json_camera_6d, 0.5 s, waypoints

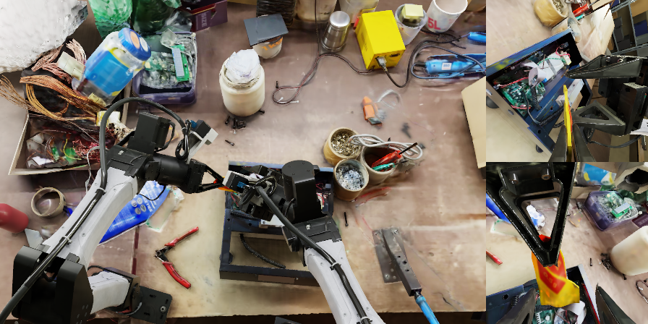R -1 46 898, -67 -29 69, 40 -92 0, 58. L -49 42 884, 86 22 46, 44 15 -89, 4. Camera 1019, 0 -36 -93
{"right": {"position": [-0.001, 0.046, 0.898], "rotation": [-0.627, -0.277, -0.728, 0.403, -0.915, 0.002], "gripper": 0.058}, "left": {"position": [-0.049, 0.042, 0.884], "rotation": [0.263, -0.964, -0.032, 0.441, 0.149, -0.885], "gripper": 0.004}}

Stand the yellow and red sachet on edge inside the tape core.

{"right": {"position": [0.066, 0.066, 0.860], "rotation": [-0.626, -0.273, -0.731, 0.404, -0.915, -0.004], "gripper": 0.058}, "left": {"position": [-0.156, 0.041, 0.884], "rotation": [0.162, -0.981, -0.105, 0.675, 0.188, -0.713], "gripper": 0.000}}
